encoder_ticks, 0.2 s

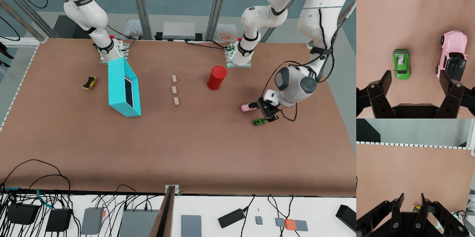R joints -20 -11 -31 -124 -5 115 40, 309 -921 301, 0 0 -100, -100 -2 0, 55. L joints 4 12 1 -133 3 145 76, 518 572 95, -1 2 -100, -96 -28 0, 80. Camera 840 28 931, -32 0 -95, -2 100 1
1820,1928,1701,633,1996,3356,2502,55,2095,2188,2063,530,2080,3702,2907,80

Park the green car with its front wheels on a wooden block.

1820,1928,1701,633,1996,3356,2502,54,2123,2252,2061,588,2052,3713,2956,79
